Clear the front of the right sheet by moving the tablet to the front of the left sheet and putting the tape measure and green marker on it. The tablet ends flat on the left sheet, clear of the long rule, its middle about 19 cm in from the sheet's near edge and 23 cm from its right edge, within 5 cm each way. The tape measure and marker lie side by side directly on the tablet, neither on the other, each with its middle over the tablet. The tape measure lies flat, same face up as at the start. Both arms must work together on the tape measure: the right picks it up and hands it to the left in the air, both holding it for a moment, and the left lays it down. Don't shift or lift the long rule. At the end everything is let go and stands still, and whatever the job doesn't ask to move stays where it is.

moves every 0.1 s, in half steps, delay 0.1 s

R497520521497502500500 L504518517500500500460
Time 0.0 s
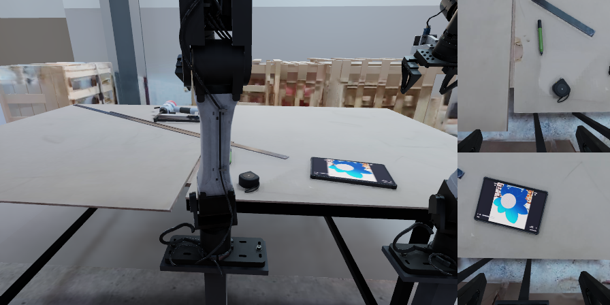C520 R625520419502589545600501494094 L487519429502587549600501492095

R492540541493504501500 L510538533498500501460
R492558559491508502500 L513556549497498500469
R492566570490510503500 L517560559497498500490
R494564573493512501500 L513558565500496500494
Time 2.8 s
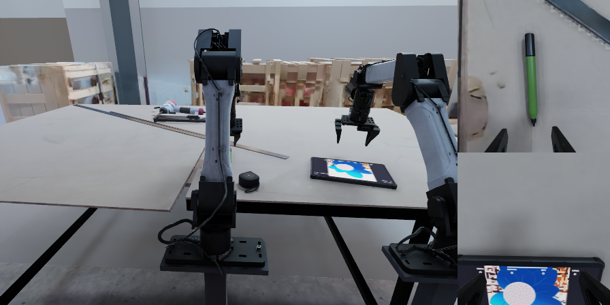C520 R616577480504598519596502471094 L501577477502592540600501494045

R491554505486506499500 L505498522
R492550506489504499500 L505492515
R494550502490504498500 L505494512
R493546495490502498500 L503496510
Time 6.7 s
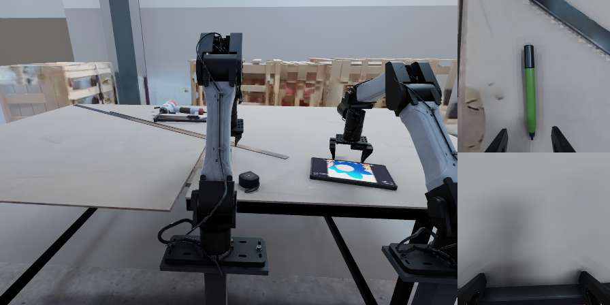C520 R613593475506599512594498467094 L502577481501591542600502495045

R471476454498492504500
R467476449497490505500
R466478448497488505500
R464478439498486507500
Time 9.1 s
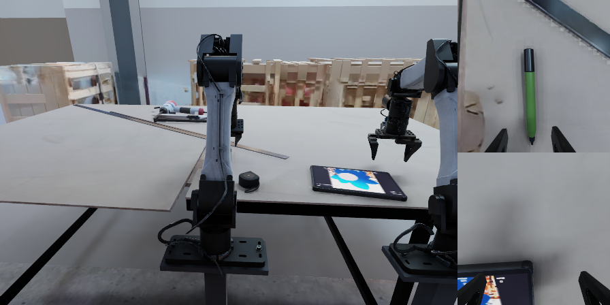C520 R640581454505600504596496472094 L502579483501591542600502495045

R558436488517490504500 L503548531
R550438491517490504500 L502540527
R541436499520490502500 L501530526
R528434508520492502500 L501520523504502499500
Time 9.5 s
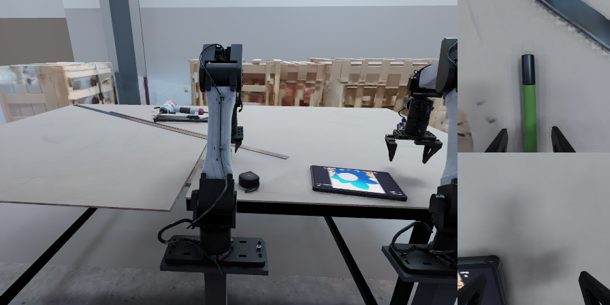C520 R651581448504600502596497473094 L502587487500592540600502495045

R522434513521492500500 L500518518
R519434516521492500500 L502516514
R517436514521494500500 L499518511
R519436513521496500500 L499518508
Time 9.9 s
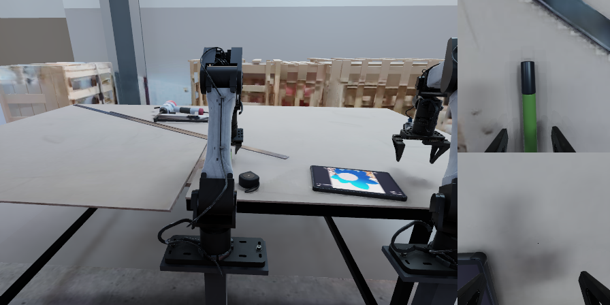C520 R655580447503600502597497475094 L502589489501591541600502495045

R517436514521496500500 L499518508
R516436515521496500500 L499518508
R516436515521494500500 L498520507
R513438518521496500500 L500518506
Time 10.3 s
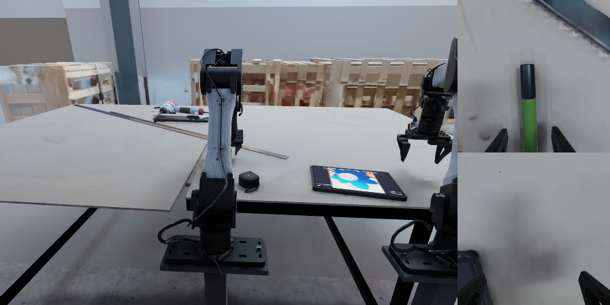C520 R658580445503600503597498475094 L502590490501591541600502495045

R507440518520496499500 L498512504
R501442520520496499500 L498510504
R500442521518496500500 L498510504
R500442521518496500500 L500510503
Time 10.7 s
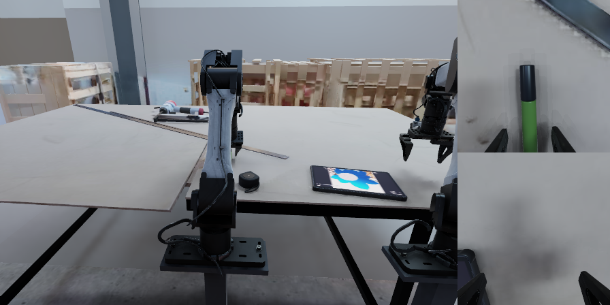C520 R659579445503600503597498475094 L502591490501591542600502495045

R500444521518496500500 L498510501
R500450518517496499500 L498508501
R499462511513498500500 L497506500
R501478507508500501500 L499506498
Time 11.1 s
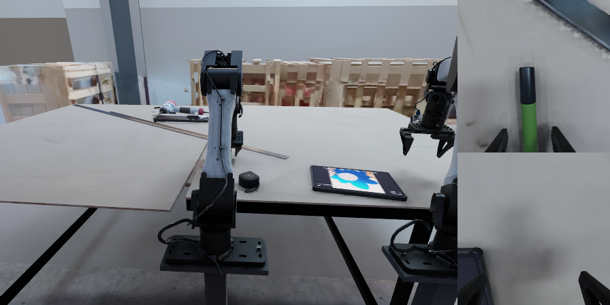C520 R659574447503600509597499476094 L502591490501591542600502494045

R501496502 L499504498
R502506499
R499508498 L499502496
R499508498
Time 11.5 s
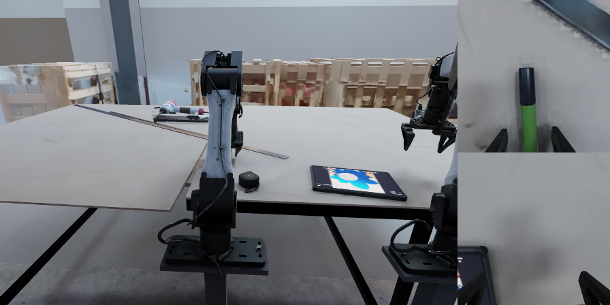C520 R659571448503599512597500476094 L502592491501591542600502494045

R499506498
R499506498 L500502497
R499506498 L500502497
R499506498
R499506498
R500506497 L497502497
R500506497 L499500498498500501460
R500506497 L500500500498500501460
R499506498 L500498500498500501476
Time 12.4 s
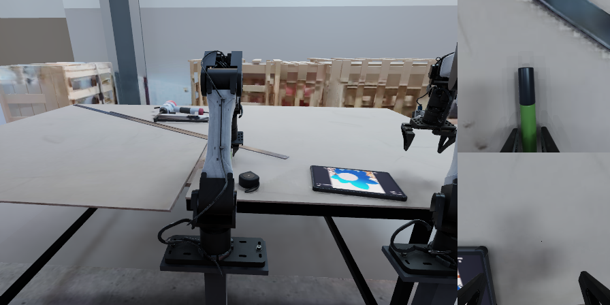C520 R659571448503599512597500476094 L503592490501591542600502494014

R499506498 L500498500498500501487
R500504500 L498498501498500501487
R502504499 L498498501498500501487
L502472499
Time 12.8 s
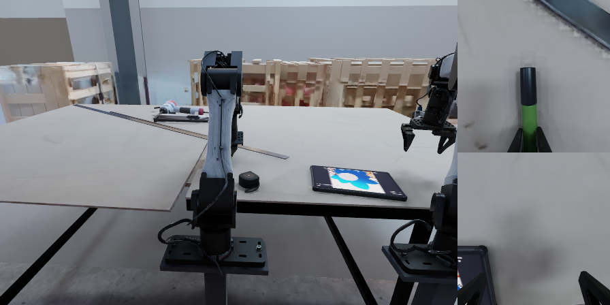C520 R659572447502599511597500476094 L503592490501591542600502494014

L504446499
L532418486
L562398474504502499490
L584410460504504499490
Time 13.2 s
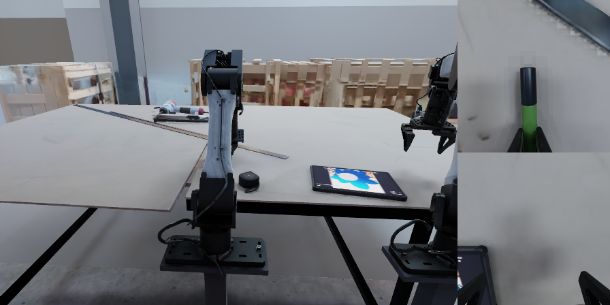C520 R659572447502599511597500476094 L504589489501592538600502493014

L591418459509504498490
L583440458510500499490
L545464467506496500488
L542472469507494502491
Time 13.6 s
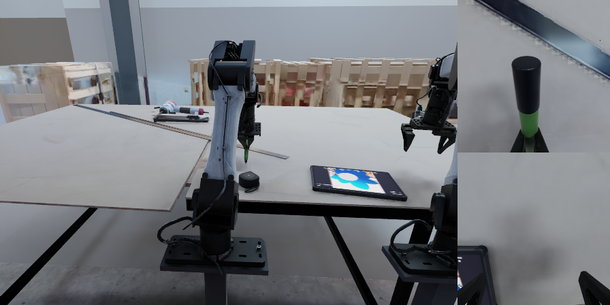C520 R659572447502599511597500476094 L520582482504592538599501487010

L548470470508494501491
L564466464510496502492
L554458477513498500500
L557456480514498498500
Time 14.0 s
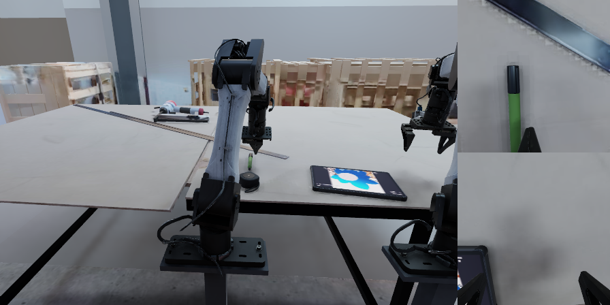C520 R659572447502599511597500476094 L528584476503593536599502486000

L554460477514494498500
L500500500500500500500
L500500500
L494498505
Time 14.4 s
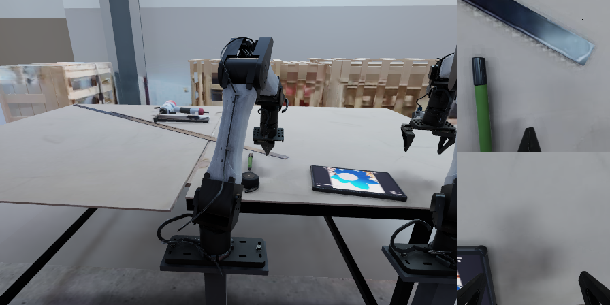C520 R659572447502599511597500476094 L536583472504593536599502483000

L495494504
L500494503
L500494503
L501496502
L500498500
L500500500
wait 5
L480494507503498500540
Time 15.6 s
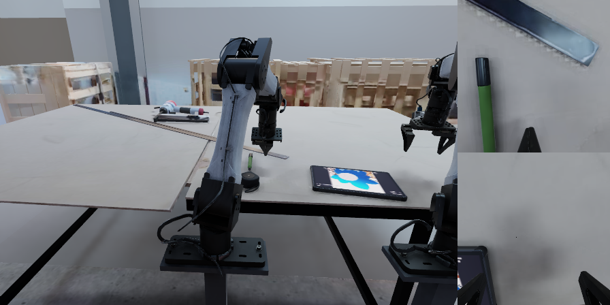C520 R659572447502599511597500476094 L535584472504593536599502484000

L458486515504496499540
L433480523509494498530
L421474531512494498506
L441470524512496498500
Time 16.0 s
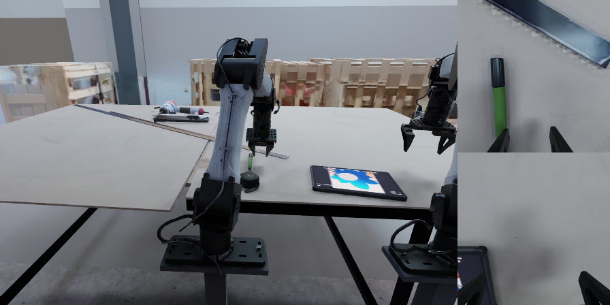C520 R659572447502599511597500476094 L528585474503593536599502487043

L471478522514500498500
L491490518513504497500
L500494513512504498500
L502498514510502497500
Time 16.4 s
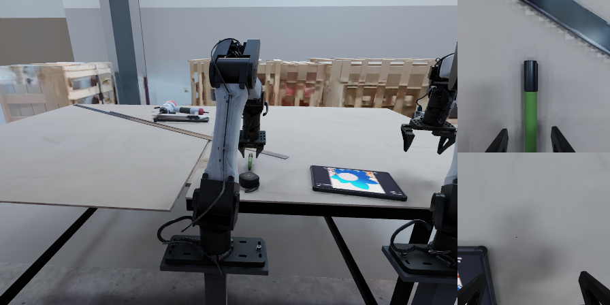C520 R659572447502599511597500476094 L521588476502593538599502488045

L505500515509502498500
L503506510506502498500
L504510507
L502510506
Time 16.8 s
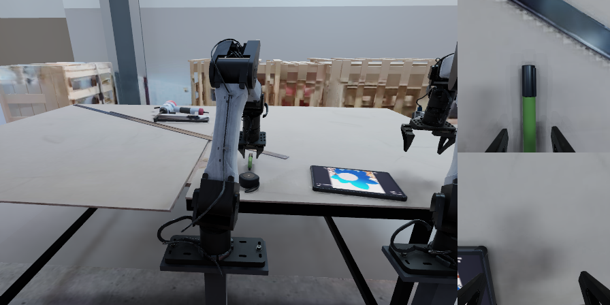C520 R659572447502599511597500476094 L522588477503591540599502488045

L501514504
L501520504
L500524503
L500526500
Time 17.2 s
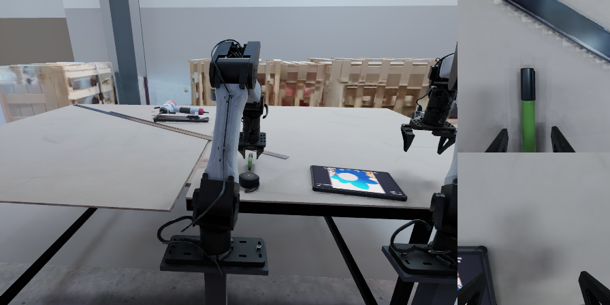C520 R659572447502599511597500476094 L522589478504591541599502488045

L500520500
L500512503
L500508503
L500506503
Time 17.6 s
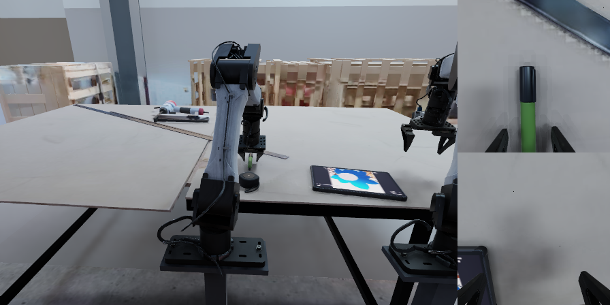C520 R659572447502599511597500476094 L522591478504591541599502488045

L501506502
L500506500
L500506500
hold
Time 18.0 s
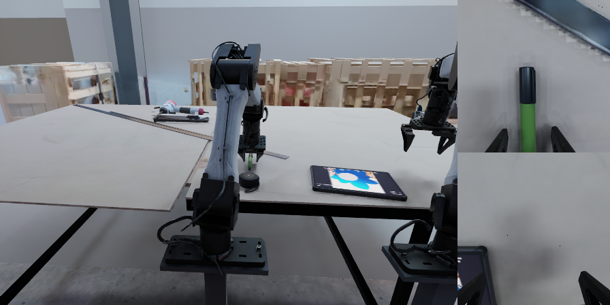C520 R659572447502599511597500476094 L522592478504591541599502487045

hold
hold
hold
L499502498500500500460
L499502498500500500460
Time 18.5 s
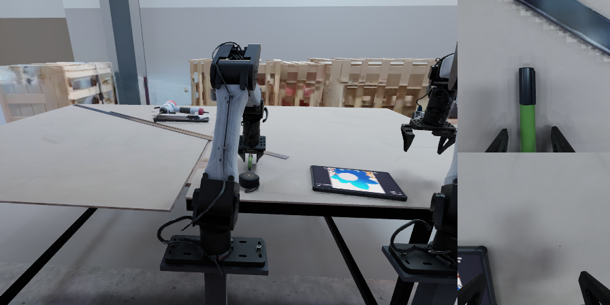C520 R659572447502599511597500476094 L522592478504591541599502487034

L499500498500500500476
L500500500500498500487
L500500500500498500487
L500500500500498500487
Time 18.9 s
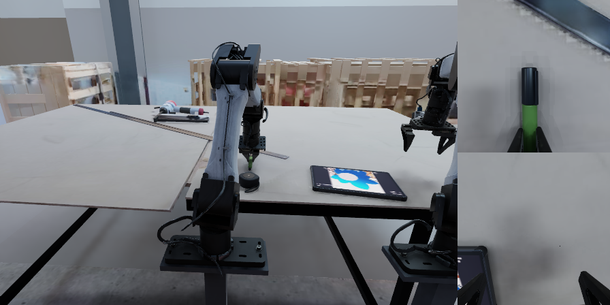C520 R659572447502599511597500476094 L522592478504591541599502487014

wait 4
L503474497
L506448498
L534420481500502500490
L562394471
L584398466507504499490
L594410465510504499490
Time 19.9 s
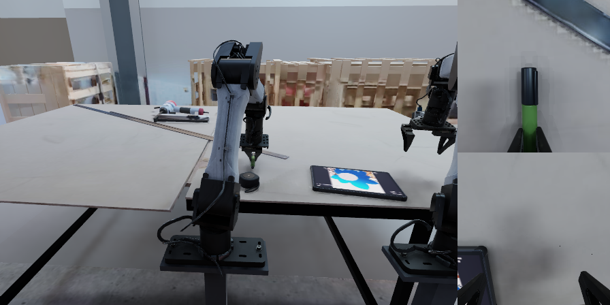C520 R659572447502599511597500476094 L526589474504593537599502487014

L585434464510502499490
L547452478508498501490
L544456481508496501490
L551456477510496502490
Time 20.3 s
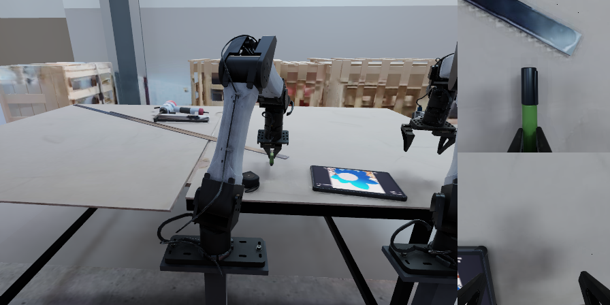C520 R659572447502599511597500476094 L541584468506593537598501482014

L566458470510498502490
L556456476510500499490
L557458478510500499490
L557458480510498499490
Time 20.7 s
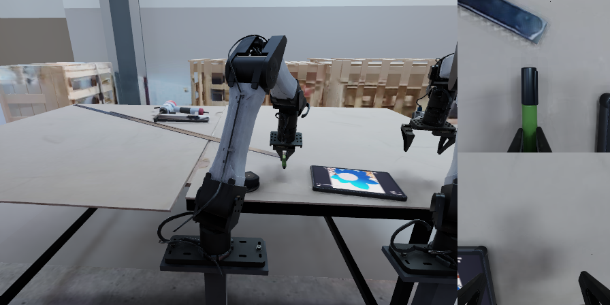C520 R659572447502599511597500476094 L552585461507593537598501480014

L566460475511496501490
L555460485510498499490
L561464482510498499490
L558472482507498502490
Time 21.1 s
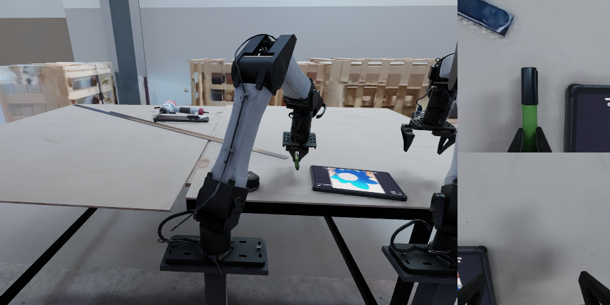C520 R659572447502599511597500476094 L560583457508592538598501479014

L569476476507498502490
L553482482505498503490
L555488475
L556486476504498505490
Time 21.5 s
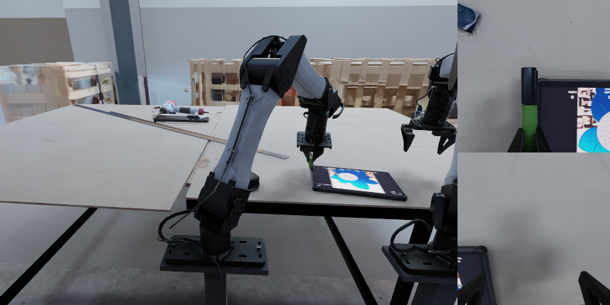C520 R659572447502599511597500476094 L571582452509592539597500478014

L567486474505498503490
L551484480505498503490
L553484473505498503490
L555484475507498505490
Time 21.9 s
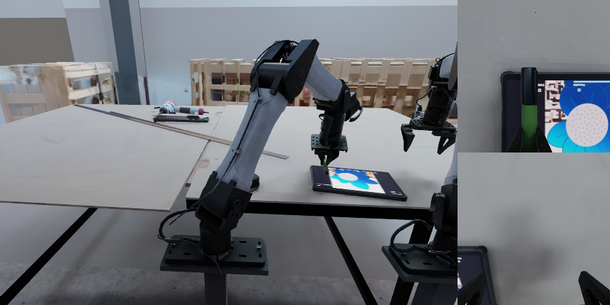C520 R659572447502599511597500476094 L582583447510592538597500476014

L568486471507498505490
L551486477505500503490
L552488474504500505490
L546486477504498505490
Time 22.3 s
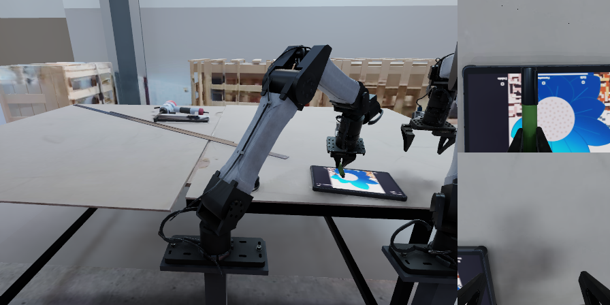C520 R659572447502599511597500476094 L592583441510592538597500474014

L553486479507498505490
L537488482507498505490
L527498482505498506490
L517504489505498506490
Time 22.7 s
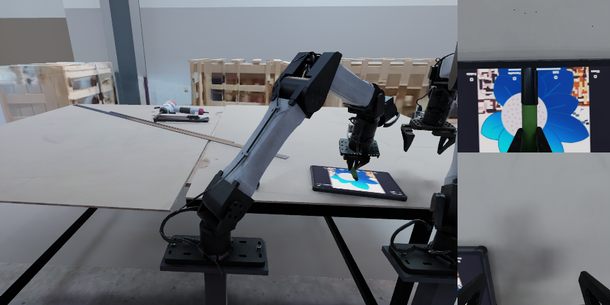C520 R659572447502599511597500476094 L600584438511592539597500474014

L515506495507498505490
L513506497507498505490
L517498499507498502490
L515496503507498502490
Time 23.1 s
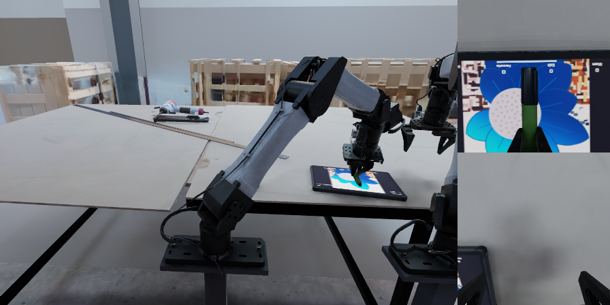C520 R659572447502599511597500476094 L601588436509592538597501475014

L510496505508498501490
L507498505508500501490
L505500506508500501490
L503504503507500502490
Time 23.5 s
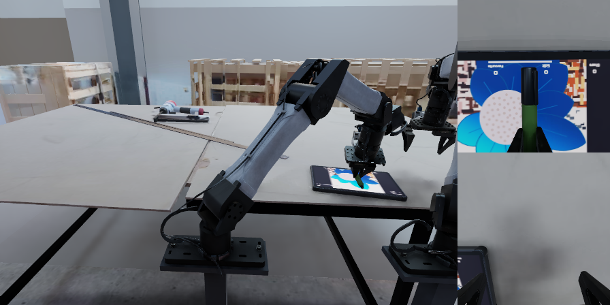C520 R659572447502599511597500476094 L603589437510592538597500475014

L500502503507500505490
L498500501507500505490
L497500500505500506490
L497500500505500506490
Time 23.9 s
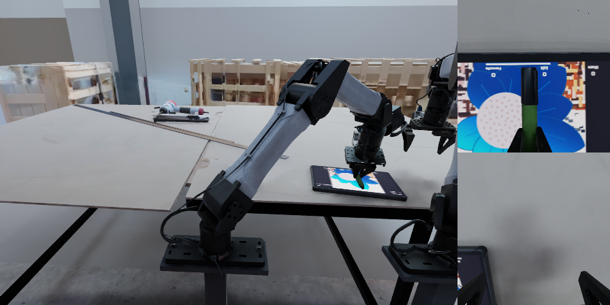C520 R659572447502599511597500476094 L603589437510591539597500475014

R500500500500500500493 L497500500505500506540
R500500500500500500493 L497500500504500505540
L497500500503500503531
L497496503
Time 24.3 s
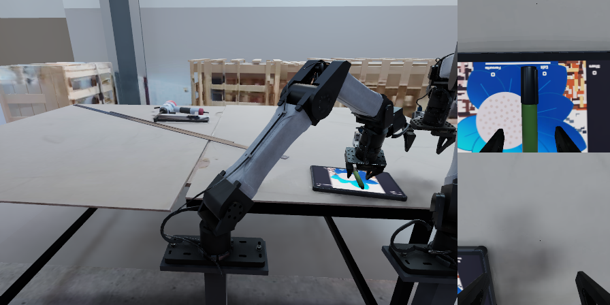C520 R659572447502599511597500476088 L603589437509591541597502475054

L498496501
L498496501
L500496500
L500496500
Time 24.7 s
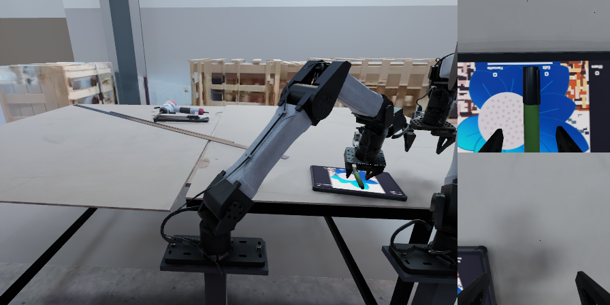C520 R659572447502599511597500476088 L603589437508591541597503475054

L500496500
L500468500
L500438500
L498410504
L494392508502504496500
L481388508502506496500
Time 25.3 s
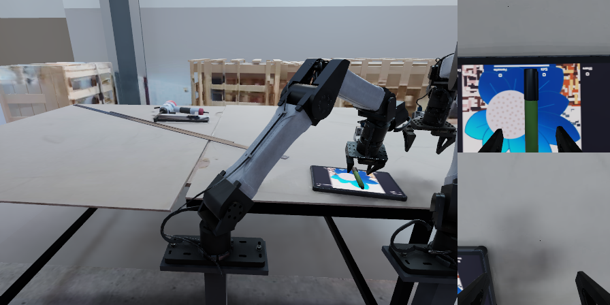C520 R659572447502599511597500476088 L603582437508591541597503475054

L480410504500506497500
L462414517505512493500
L445420531507518489500
L426424542507524486500
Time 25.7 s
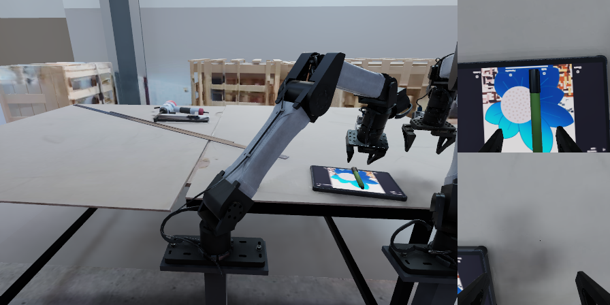C520 R659572447502599511597500476088 L600575437507591541596505471054

L453432537507520484500
R483500499503496500500 L463448540510524481500
R466502494506494500500 L463466537510530481500
R454500492508492501500 L448480534509536482500
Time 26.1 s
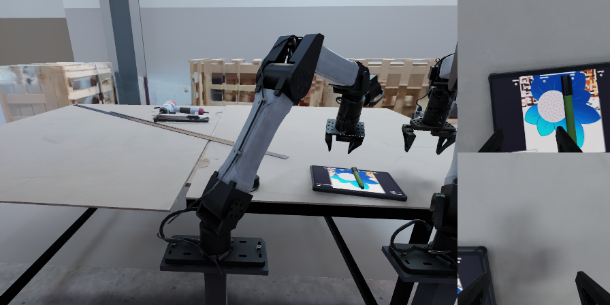C520 R658573447502599511597501476088 L587570443512590542593504465054

R459484498513492500500 L465470535510530481500
R446466507523490499500 L465458545513530476500
R433464507528490499500 L468456546515534474500
R413472500528486502500 L455462543516538476500
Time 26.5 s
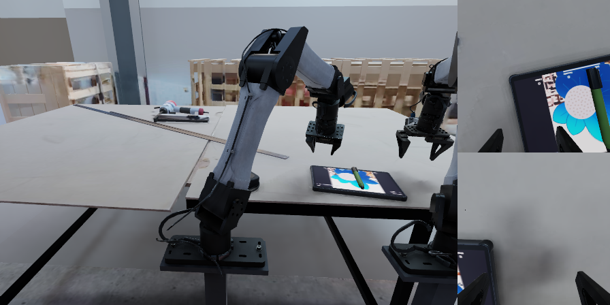C520 R651576444501599511598501480088 L576572448518590540589503455054

R431474509525490502500 L469462537513530478500
R434476515528490502500 L467462539516532479500
R431478511528490502500 L466462540517536477500
R415480502528488505500 L453466537517540477500
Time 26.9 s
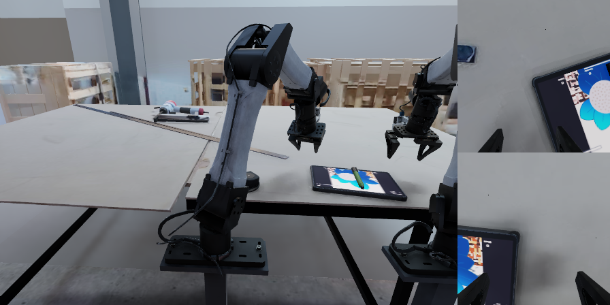C520 R640576442499598519599503487088 L566573454526588540584500445054

R431474509527490504500 L465462535516532479500
R432472513528490505500 L466458537517534477500
R430478510528490505500 L467460536517538477500
R413482503529488507500 L455462536517540477500
